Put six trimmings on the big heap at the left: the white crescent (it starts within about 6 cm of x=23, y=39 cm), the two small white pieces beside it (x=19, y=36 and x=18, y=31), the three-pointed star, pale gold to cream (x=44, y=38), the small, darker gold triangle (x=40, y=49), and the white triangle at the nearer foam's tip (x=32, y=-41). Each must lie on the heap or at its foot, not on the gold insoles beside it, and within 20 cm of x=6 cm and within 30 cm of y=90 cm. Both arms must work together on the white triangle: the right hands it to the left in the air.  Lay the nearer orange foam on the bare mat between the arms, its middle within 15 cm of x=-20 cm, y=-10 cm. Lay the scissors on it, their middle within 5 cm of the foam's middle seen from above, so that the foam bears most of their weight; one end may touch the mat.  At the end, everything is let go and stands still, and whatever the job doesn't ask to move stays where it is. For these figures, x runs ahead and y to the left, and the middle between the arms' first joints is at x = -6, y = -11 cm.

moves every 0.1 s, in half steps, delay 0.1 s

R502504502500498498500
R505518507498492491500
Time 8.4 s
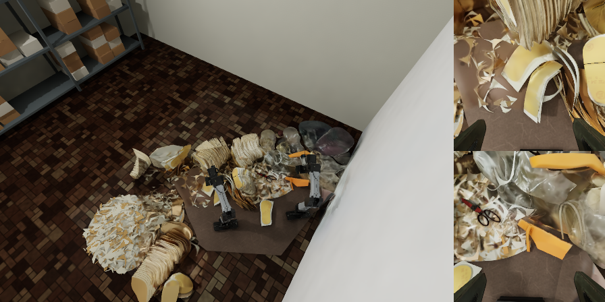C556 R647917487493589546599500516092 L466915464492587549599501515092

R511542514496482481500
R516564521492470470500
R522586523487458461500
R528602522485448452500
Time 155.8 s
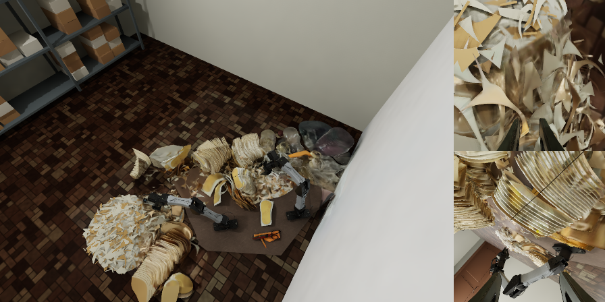C556 R559925483433574499557550434062 L345957426449585514517494598022

L645572583456594477500
L657572573458598477500
L665572561458600477500
L668570545460602476500
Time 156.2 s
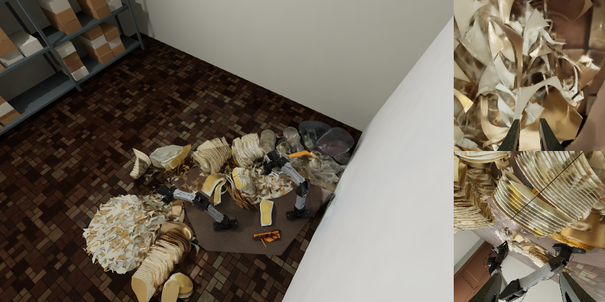C556 R559925483433574499557550434062 L368966442468593516560507580022

L667568531462602476500
L662564517468598477500
L654560504472594478500
L644554493474586479500
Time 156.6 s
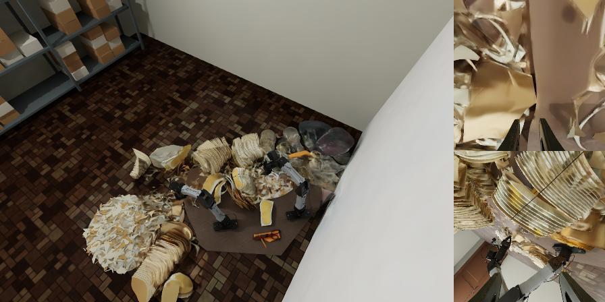C556 R559925483433574499557550434062 L392973450484598512589509545022

L629548486477578481500
L609544483481566482500
L587538480485552485500
L561532481488538488500
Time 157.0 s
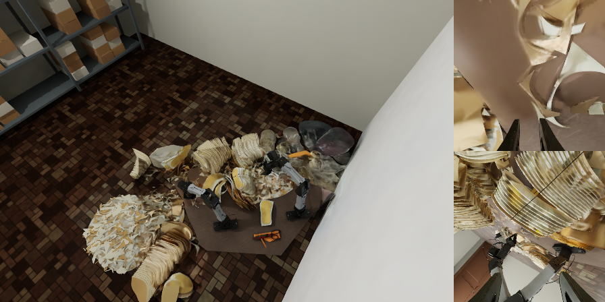C556 R559925483433574499557550434062 L414978451496600505600504504022

L540526483490524490500
L527522485491514492500
L525522487493510493500
L525522487493508493500
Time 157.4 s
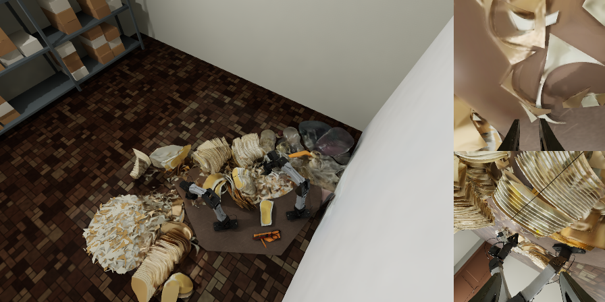C556 R559925483433574499557550434062 L418979450497600503600503493022

L525522487493506493500
L523522488493506493500
L516518491495504493500
L509512494497504495500
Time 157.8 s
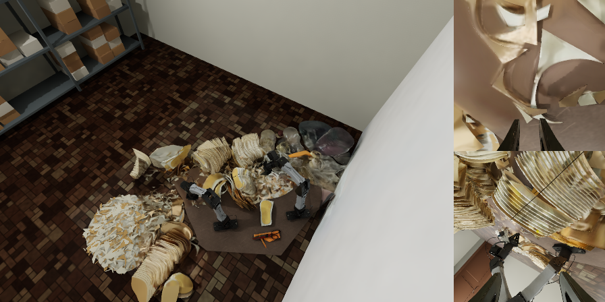C556 R559925483433574499557550434062 L420981449499600502600501491022

L507510495
L505508497
L502506498
L502506498
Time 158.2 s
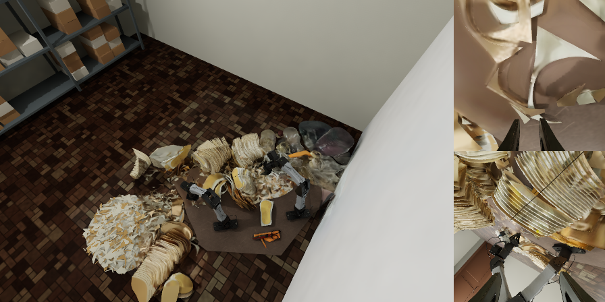C556 R559925483433574499557550434062 L421981449500600501599500490022

L502506500
L502506500
L502504500
L502506500
L502504500
L500504500
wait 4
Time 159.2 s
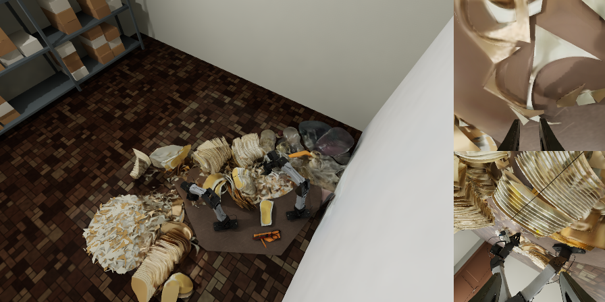C556 R559925483433574499557550434062 L421982449501600500599499490022

hold
L500510502
L498520502498500502500
L500528502496500501500
L497532504493502503500
L496530501497500507500
L494526501500500508500
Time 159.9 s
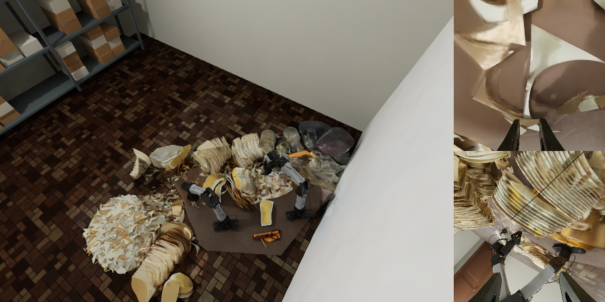C556 R559925483433574499557550434062 L422986449502600498599497489022

L494516497500498508500
L494508499
L494506499
L494502501
